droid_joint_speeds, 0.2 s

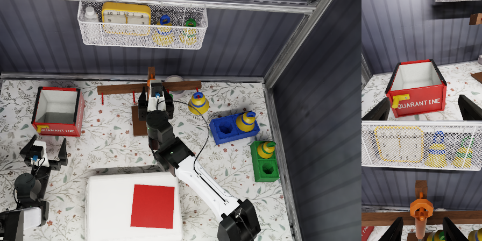R joints 35 106 92 6 33 4, 506 -51 340, 99 5 -14, 5 -100 1, 54. L joints 2 97 22 75 10 6, 415 289 159, 99 -13 0, -13 -99 -7, 92. Camera 2 -2 1205, 42 -13 -90, -6 -99 12

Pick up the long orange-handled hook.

[-0.03, 0.10, 0.12, -0.01, -0.03, 0.00, 0.41, 0.00, 0.00, 0.00, 0.00, 0.00, 0.00, 0.00]
